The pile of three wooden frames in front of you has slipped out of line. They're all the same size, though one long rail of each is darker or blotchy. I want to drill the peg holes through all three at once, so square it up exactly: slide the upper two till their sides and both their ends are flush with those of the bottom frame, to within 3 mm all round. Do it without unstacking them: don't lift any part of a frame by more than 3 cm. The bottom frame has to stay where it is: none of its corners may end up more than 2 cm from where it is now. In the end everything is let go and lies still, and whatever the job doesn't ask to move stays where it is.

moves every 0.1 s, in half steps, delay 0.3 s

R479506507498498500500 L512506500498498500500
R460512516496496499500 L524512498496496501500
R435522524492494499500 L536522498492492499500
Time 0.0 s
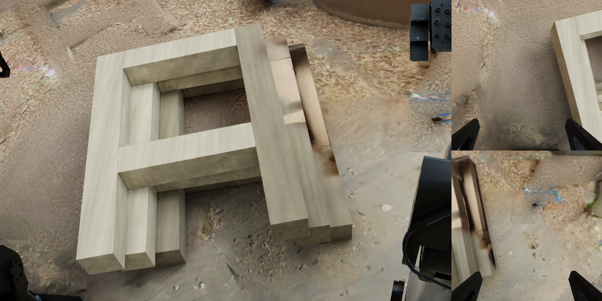C548 R552615381504589545599502488095 L377614401506588547599500487095

R428528529490496500500 L540526500492488499500
R428532531488498500500 L539526502492484499500
R455522521492504501500 L523518505494486501500
R457522521494504499500 L523520507496484501500
R449522522494504499500 L527524506494484501500
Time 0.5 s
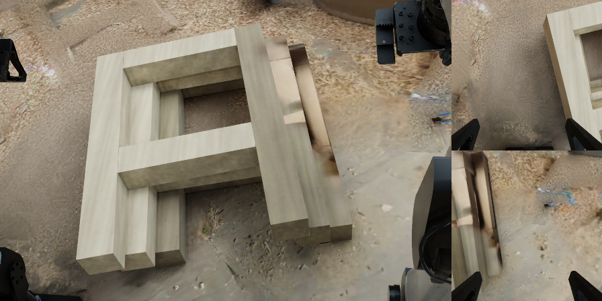C548 R541618385501591542600501496095 L384617400507590542599499487095

R430530529492498499500 L537530506492486501500
R449526524492500499500 L526522508496486501500
R453524525494502499500 L524524508496484503500
R447520524494502499500 L527526506496484503500
R430522529494498499500 L537532506494486501500
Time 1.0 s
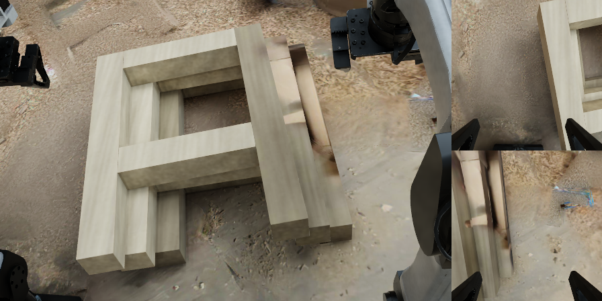C548 R528623390499593536600501500095 L392622400505593537600498491095

R445514527 L526526508494486501500
R450514528498502498495 L526526508494486501495
R446512529498500498495 L530528508494486503495
R430518533496498499500 L539534504494486503500
R445516527 L527530504494488503500
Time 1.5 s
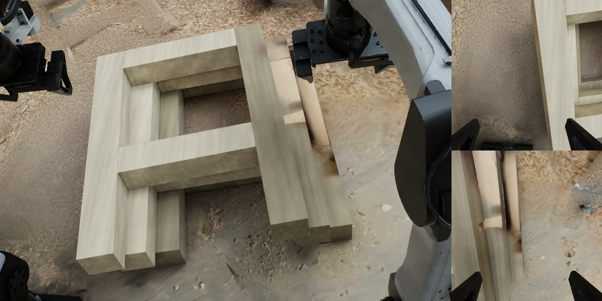C548 R516630395499595530600500503094 L398627400503594533600498497094

R447520524496500499500 L525530504494486503500
R445518525496498499500 L527532506496484503500
R430520531496496499500 L537538504494486503500
R445520525 L529534504494488503500
R452520520496498499500 L523530507496488503500
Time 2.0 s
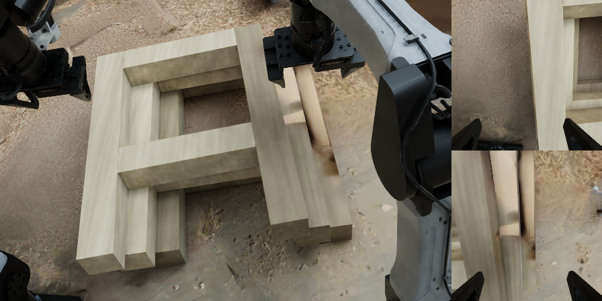C548 R505635399499597526600500507091 L405632400501596528600498502090

R460516516496500499500 L521526505496488503500
R458510519 L521526503496490503500
R462514514496498499500 L519524503496490503500
R471512507 L512520502497492505500
R477508506 L509516503499492504500
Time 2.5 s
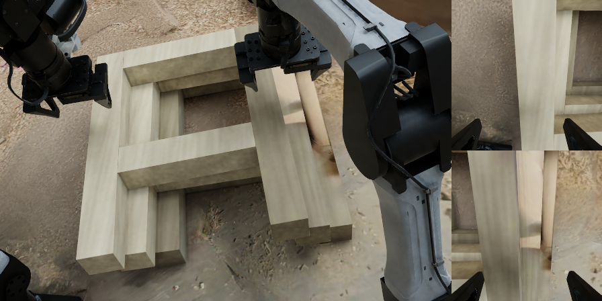C548 R494640405498597523599500510091 L412638400500597524600498507090

R480506503496500499500 L506516501499494504500
R482506503 L504514501499494504500
R482506503495500497500 L504514501497496505500
R484508498493498497500 L504516501497496505500
R482508499493498497500 L506516501497496505500
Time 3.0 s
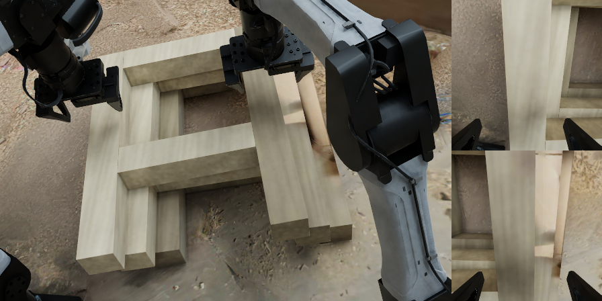C548 R488643407497598522599500512091 L415641400500597523599498510090

R489506494493500497500 L504512501
R493504491493500497500 L502508500
R496502490 L498506500
R498500490 L498506498
R498502490 L498506498
